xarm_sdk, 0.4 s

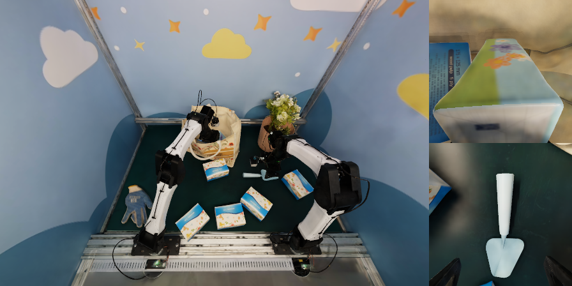R 336 -223 95, -1 21 -98, 100 3 -1, 94. L 488 51 147, 19 -40 -90, -42 -86 29, 45. Camera -53 64 798, 63 -1 -77, 0 -100 1
right.set_servo_cartesian([336.3, -222.7, 94.5, -179.5, -11.9, 91.5])
right.set_gripper_position(850)
left.set_servo_cartesian([488.4, 51.4, 147.0, 162.0, -19.6, -20.1])
left.set_gripper_position(408)

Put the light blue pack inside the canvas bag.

right.set_servo_cartesian([336.2, -222.7, 94.5, -179.4, -12.0, 91.4])
left.set_servo_cartesian([488.2, 48.5, 156.0, 162.1, -21.0, -20.3])
left.set_gripper_position(0)
